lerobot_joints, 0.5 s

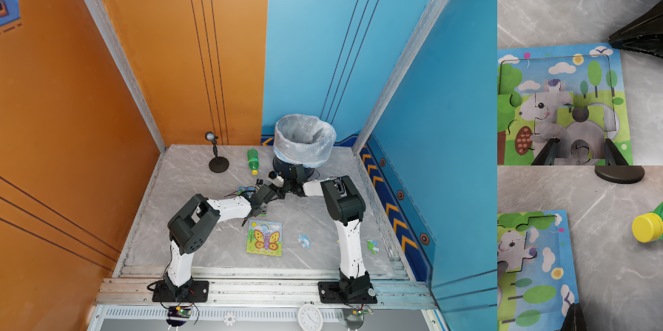R joints 17 131 75 9 -47 -38, 452 -39 17, 23 83 -50, 96 -26 1, 0. L joints -47 113 69 -17 -22 -31, 356 20 39, 58 -7 -81, -16 -99 -3, 39. Camera -122 48 897, 64 1 -77, 1 -100 -1
{"right_j1.pos": 16.8, "right_j2.pos": 131.1, "right_j3.pos": 75.2, "right_j4.pos": 9.2, "right_j5.pos": -47.3, "right_j6.pos": -38.5, "right_grip.pos": 0, "left_j1.pos": -46.6, "left_j2.pos": 112.8, "left_j3.pos": 68.9, "left_j4.pos": -17.2, "left_j5.pos": -22.0, "left_j6.pos": -30.8, "left_grip.pos": 42}

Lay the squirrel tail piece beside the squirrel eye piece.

{"right_j1.pos": 16.9, "right_j2.pos": 131.9, "right_j3.pos": 74.8, "right_j4.pos": 7.3, "right_j5.pos": -45.7, "right_j6.pos": -38.5, "right_grip.pos": 0, "left_j1.pos": -47.7, "left_j2.pos": 116.5, "left_j3.pos": 71.7, "left_j4.pos": -13.3, "left_j5.pos": -25.6, "left_j6.pos": -34.8, "left_grip.pos": 39}
